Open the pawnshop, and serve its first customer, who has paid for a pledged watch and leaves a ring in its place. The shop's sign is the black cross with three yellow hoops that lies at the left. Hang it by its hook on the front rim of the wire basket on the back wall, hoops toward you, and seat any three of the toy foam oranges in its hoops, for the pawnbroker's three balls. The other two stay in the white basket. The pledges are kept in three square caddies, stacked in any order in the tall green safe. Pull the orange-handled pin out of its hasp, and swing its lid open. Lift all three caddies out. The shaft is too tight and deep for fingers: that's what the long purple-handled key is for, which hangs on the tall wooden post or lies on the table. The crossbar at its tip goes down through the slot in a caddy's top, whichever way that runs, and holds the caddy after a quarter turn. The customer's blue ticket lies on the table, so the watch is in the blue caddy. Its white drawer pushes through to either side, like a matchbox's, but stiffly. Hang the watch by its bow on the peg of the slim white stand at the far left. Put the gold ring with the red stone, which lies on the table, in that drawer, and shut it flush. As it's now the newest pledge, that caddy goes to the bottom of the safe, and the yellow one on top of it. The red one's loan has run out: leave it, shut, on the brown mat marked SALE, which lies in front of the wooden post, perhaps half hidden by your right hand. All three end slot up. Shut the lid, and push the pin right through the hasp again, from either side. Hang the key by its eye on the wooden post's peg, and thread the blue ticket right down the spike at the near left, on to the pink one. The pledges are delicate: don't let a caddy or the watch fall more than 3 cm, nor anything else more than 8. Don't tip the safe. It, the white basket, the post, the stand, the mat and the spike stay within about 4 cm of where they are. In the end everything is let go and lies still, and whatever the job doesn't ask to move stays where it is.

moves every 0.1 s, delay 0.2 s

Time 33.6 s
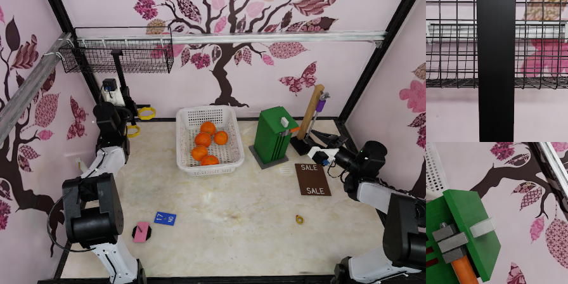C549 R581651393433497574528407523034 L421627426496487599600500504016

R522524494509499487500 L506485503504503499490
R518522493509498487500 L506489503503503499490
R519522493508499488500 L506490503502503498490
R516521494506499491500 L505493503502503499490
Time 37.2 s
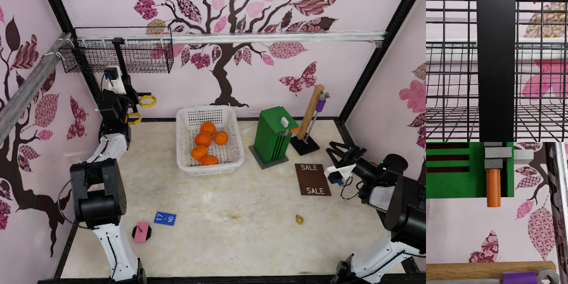C549 R600662391435499576501400499034 L422624438499482598600499501016

L502512500
L502514499
L501519500
L501522500498499500490
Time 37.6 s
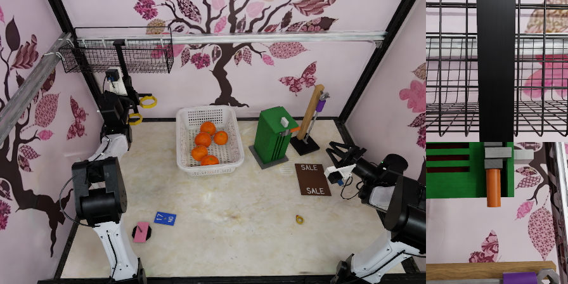C549 R600662391435499576501400499034 L422624439499480598600500501016

L501519500
L502515500
L502511499
L502511499
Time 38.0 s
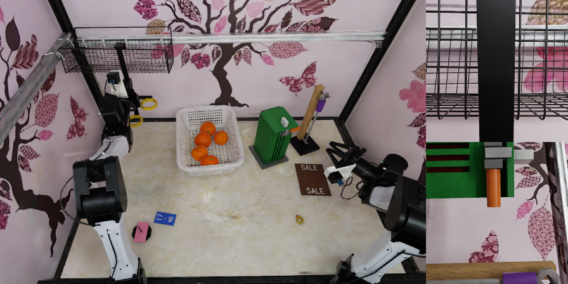C549 R600662391435499576501400499034 L422627439499481598600500501016

L502511499
L502511499
L502510500
L501506500
hold
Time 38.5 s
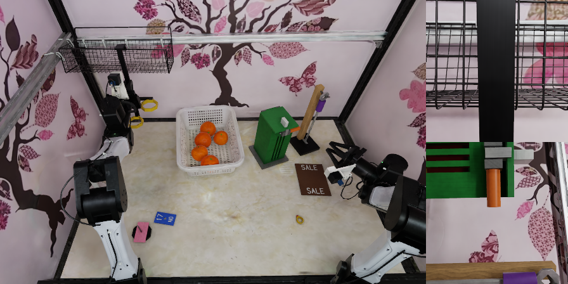C549 R600662391435499576501400499034 L422629439498482598600499502016

hold
L499502500
hold
hold
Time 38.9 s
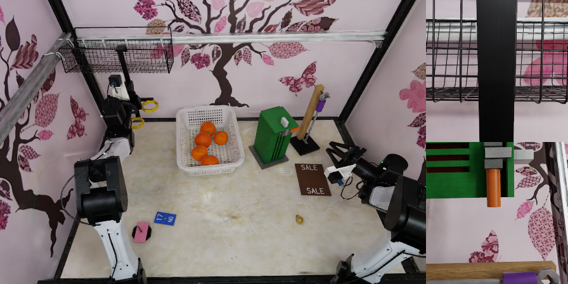C549 R600662391435499576501400499034 L423629439498482598600499502016

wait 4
L500501500499500500535
L500502500499500500535
L500502500499501499527
L500503501
L500504501
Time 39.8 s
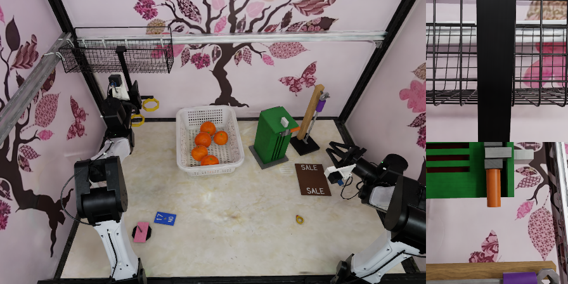C549 R600662391435499576501400499034 L423629439498480598600500502049

L500504501
L499506486
L498507472499500499500
L500506458
